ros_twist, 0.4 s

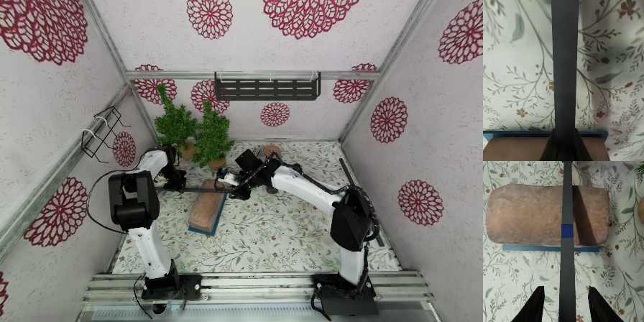R 314 92 146, 11 55 -83, 98 -22 -1, 47. L 371 337 62, -4 -12 -99, 97 -23 -1, 14. Camera -56 59 795, 63 0 -77, -1 -100 0

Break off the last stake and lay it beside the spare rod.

right_twist: {linear: {x: 0.000, y: 0.004, z: -0.005}, angular: {x: -0.01, y: -0.02, z: 0.01}}
right_gripper: {position: 0.046}
left_twist: {linear: {x: 0.000, y: 0.000, z: 0.000}, angular: {x: 0.00, y: 0.00, z: 0.00}}
left_gripper: {position: 0.000}
